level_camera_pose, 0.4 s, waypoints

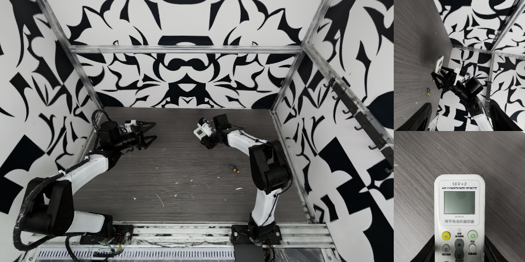R 59 784 566, -43 79 44, 70 -2 72, 50. L -184 640 506, 79 19 58, 9 -97 20, 76. Camera 871, 1 78 62, 100 -1 0
R515696392457579544570498572050 L454660376579519558509403520076

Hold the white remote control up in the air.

R502673390428551547525456586039 L466650367593507536493407537075
